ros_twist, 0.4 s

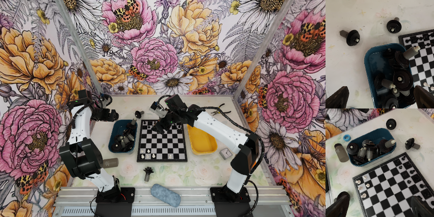R 303 85 247, 23 67 -71, 90 -42 -11, 91. L 372 370 211, 44 -26 -86, -22 -96 18, 92. Camera -129 61 887, 64 -1 -77, 0 -100 1

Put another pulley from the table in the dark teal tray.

right_twist: {linear: {x: 0.058, y: -0.136, z: -0.009}, angular: {x: 0.05, y: 0.14, z: -0.29}}
right_gripper: {position: 0.092}
left_twist: {linear: {x: 0.109, y: -0.078, z: -0.062}, angular: {x: 0.05, y: 0.19, z: -0.39}}
left_gripper: {position: 0.092}
